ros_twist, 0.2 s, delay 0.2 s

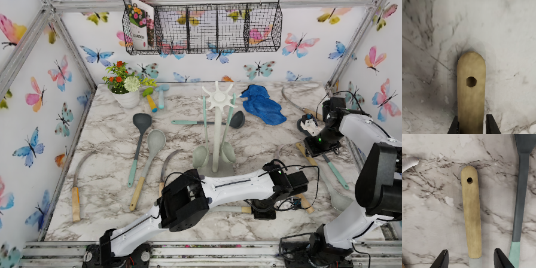R 331 -363 73, 15 -2 -99, 27 -96 6, 43. L 135 -148 22, 0 0 -100, -100 5 0, 21. Camera -106 31 835, 56 1 -83, 0 -100 -2

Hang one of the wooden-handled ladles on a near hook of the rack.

right_twist: {linear: {x: 0.000, y: 0.000, z: 0.000}, angular: {x: 0.00, y: 0.00, z: 0.00}}
right_gripper: {position: 0.045}
left_twist: {linear: {x: 0.008, y: 0.035, z: 0.073}, angular: {x: -0.05, y: -0.07, z: 0.15}}
left_gripper: {position: 0.000}
